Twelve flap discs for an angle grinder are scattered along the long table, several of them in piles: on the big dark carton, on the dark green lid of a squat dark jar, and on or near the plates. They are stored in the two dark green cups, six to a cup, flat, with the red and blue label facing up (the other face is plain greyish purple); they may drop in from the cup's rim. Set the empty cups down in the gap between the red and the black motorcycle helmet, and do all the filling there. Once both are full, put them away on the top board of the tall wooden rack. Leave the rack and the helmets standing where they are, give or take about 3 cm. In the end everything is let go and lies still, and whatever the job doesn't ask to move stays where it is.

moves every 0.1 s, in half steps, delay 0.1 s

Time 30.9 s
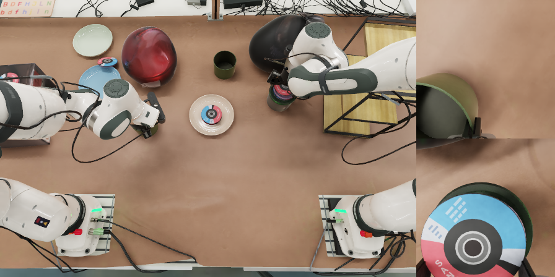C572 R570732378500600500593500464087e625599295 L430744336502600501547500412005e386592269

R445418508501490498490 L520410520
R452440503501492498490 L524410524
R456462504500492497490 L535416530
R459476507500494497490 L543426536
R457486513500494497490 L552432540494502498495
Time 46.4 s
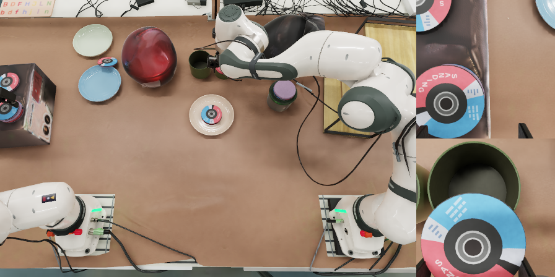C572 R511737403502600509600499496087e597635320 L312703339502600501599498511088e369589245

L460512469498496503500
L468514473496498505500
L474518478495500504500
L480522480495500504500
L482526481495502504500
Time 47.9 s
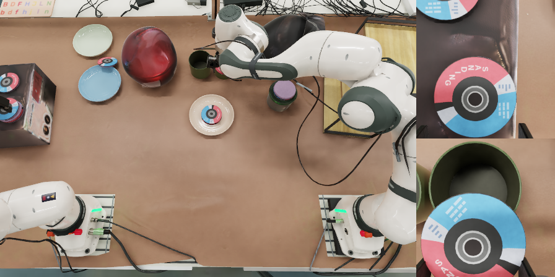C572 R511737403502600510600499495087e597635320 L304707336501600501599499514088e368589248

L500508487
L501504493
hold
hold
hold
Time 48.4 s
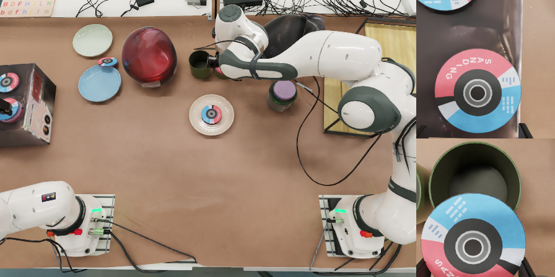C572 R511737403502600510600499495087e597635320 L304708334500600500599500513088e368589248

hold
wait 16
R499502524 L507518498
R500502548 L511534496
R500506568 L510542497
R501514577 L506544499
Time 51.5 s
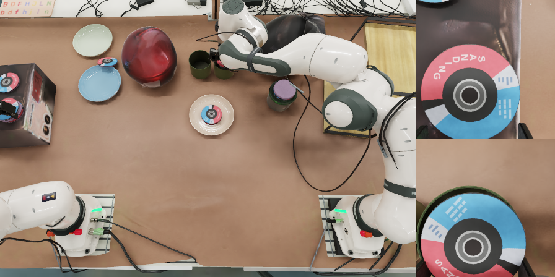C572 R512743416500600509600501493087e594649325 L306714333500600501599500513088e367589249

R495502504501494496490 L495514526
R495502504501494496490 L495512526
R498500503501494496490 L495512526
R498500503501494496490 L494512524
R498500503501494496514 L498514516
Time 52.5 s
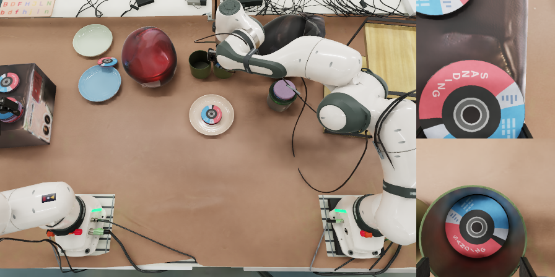C572 R511743416501600510600499496089e592652324 L304716337500600499599500514088e366589255

L504494495
L504494495
L504494495
L504494495
L504494495
L504494495501500498482
L504496495501500498482
L504498495501500498483
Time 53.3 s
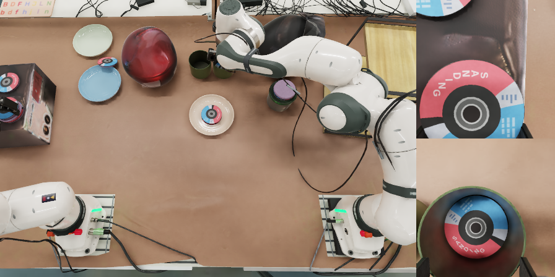C572 R511743416501600510600499496089e592652324 L304715338500600500599500514087e366589254

L505500494
L505500494
L504502495
L502500497
hold
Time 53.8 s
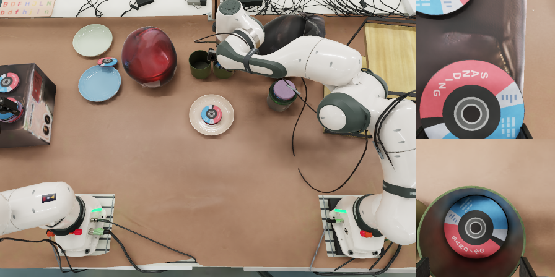C572 R511744416501600510600499496089e592651324 L305715337500600500599500514087e366589254

hold
R501482488
R503466480
R519442462499506502500 L501482498
R538420448497512500500 L503462500
R557422443497514500500 L518438503
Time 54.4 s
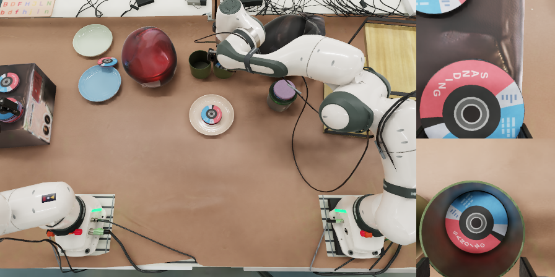C572 R512739413501600508600500494089e595645323 L306714336501600500599499514087e367589250

R569434440497516500500 L531420509
R567454446500514500500 L533422513
R574468444500514500500 L549436518
R577474440500514500500 L564452522498496506490
R582474437499516502500 L577472524498496506490
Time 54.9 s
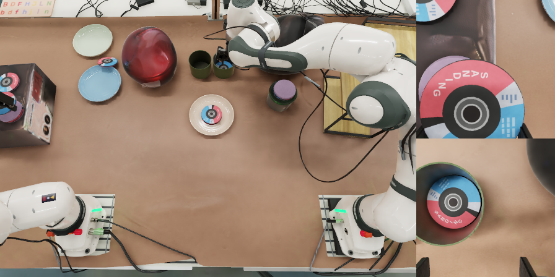C572 R524732405501600505599499488089e604628319 L315702338503600501599497512087e370590243

R587470436500516503500 L589488526498496506490
R591466434502518501500 L596500524496496505490
R593464433502518501500 L598504523498494503490
R591462431502518501500 L598506523498494503490
R590462433502518501500 L597506525500494503490
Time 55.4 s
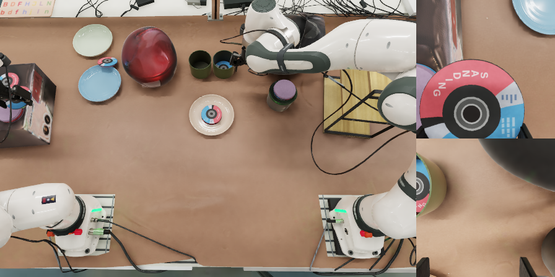C572 R537729396501600502598499481089e612616312 L330701342502600500599498511087e372590239

R589466435502518501500 L597508525500494503490
R589470437502518501500 L596508526500494503490
R588474439503518502500 L596508529502494504490
R587478441503518502500 L595510531502494504490
R587480441503516502500 L597510532503494502490
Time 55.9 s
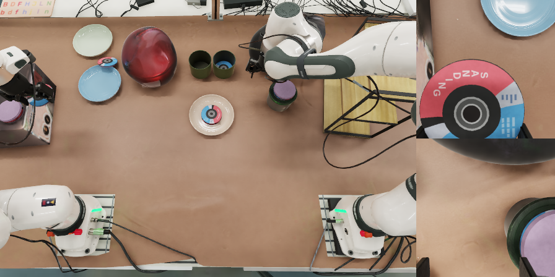C572 R554727384501600498596498471089e619604302 L350703346502600499599498511087e374590239

R587482441503516502500 L597512535503494502490
R583494442504514501500 L596512536505494504490
R580504446504514501500 L595514538505494504490
R563516458506512502500 L595518541503494502490
R549524470505510504500 L595520541502494504490
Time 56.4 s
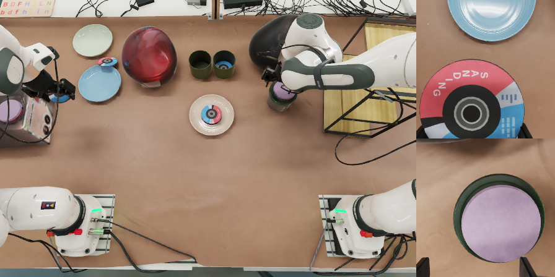C572 R567730374501600496593497463089e623599294 L365703349502600501599498511087e374590239

R531512486506506502500 L594524545500494503490
R517500498506504502500 L596526549500494503490
R508486506506502502500 L598526553499494502490
R503480510508502503500 L600526560499494502490
R501480511508502503500 L601524563
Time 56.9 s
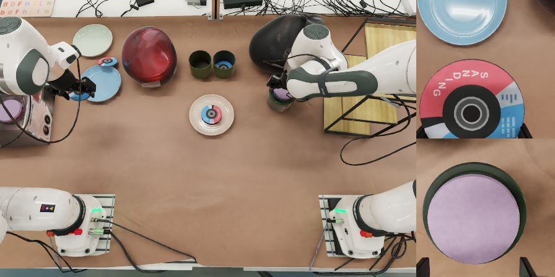C572 R570734372501600496592498462089e624598292 L383705353501600502599499511087e376590244

R503480510508502503500 L602524564
R505482506506500502500 L605526564
R506488502 L605526564
R503492500 L608526563
R501498498 L609528565
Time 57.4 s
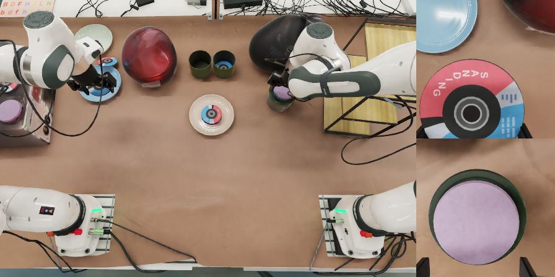C572 R571731373500600499592500461089e625597291 L400706360500600502599500511087e378589253

L609528565
R499504502 L609530565
R499504502 L609530565
R498504503 L609530565
R496504502 L609530565502496501490
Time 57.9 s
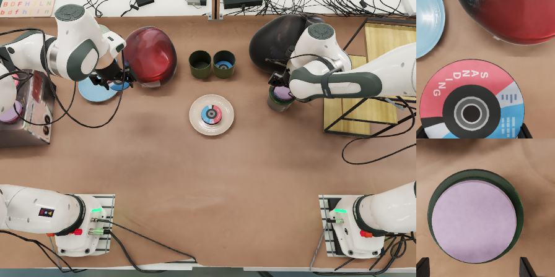C572 R571731372500600499592500461089e625597290 L415707366501600502599499511087e380590262

R496504502 L608532566
R496504502 L605532566
R496504502 L604534568501496506490
R496504502 L603534570501496506490
R496504502 L603536570501496506490
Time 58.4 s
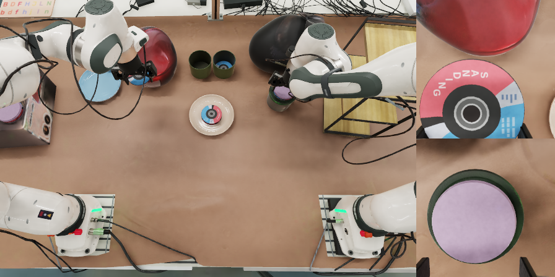C572 R571731372500600499592500461089e625597290 L432709373502600502599497512087e384593273

R496504502 L603538567499496504490
R496504502 L601540566499496504490
R496504502 L601540563498496506490
R496504502 L598546563499496507490
R496504502 L601552563499496507490
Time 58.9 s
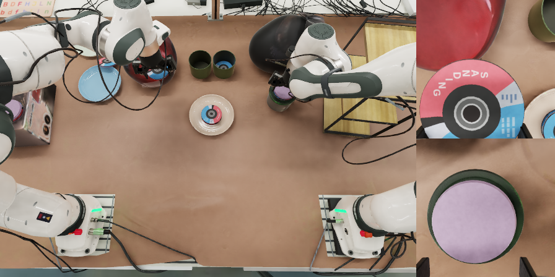C572 R571731372500600499592500461089e625597290 L450712381503600503599497512087e390599287

R496502502 L598558563499496507490
L596566562499496507490
L595570564499496507490
L593572562501496506490
L592574564501496506490
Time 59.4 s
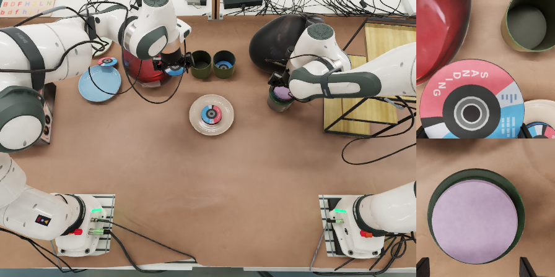C572 R570731373499600499592500462089e625597290 L466718389503600503599497511087e397608298

L589576564501496506490
L585574563499494507490
L564564555501494508490
L554562552502494507490
L546558548502494507490
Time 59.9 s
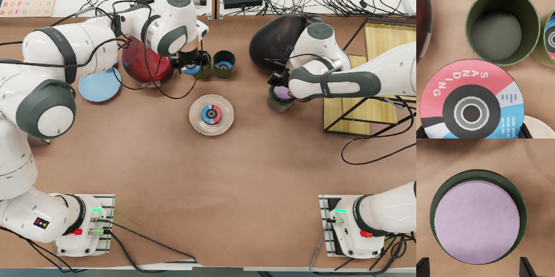C572 R570731373499600499592500462089e625597291 L478726395503600502599497510087e403618307

L538556545504494508490
L535554543504494508490
L529550535504494508490
L524548531504494508490
L517548531504494508490
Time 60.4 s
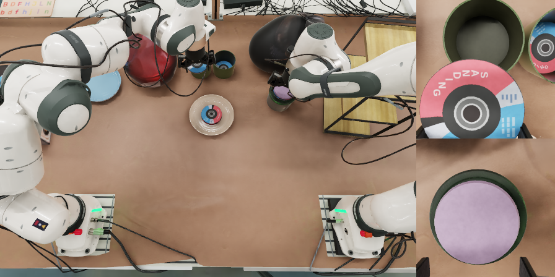C572 R570731373499600499592500462089e625597291 L482729398503600502599497510087e407624311

L515546529504494508490
L514548531504492508490
L515548529504494508490
L514548528504494508490
L512546524504494508490
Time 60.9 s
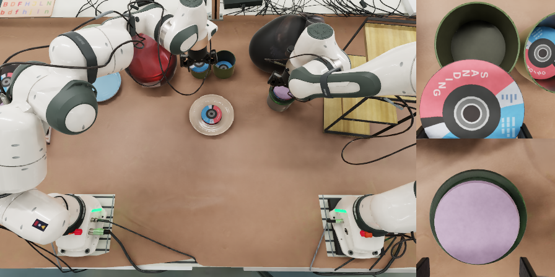C572 R570731373499600499592500462089e625597291 L484731401503600502599496510087e408627312

L510542520502494507490
L507538518504494508490
L505536516504494508490
L506534515504494508490
L505534514504494508490
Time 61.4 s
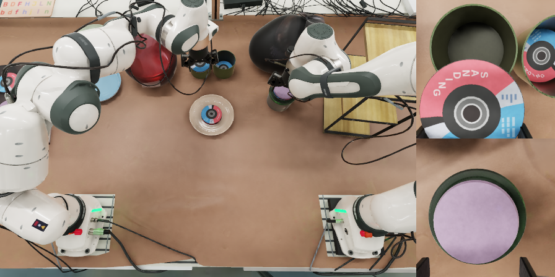C572 R570731373500600499592500462089e625597291 L484732402502600502599498511087e410630313

L507532513502494507490
L507526511
L504514511
L499504507
L498494503
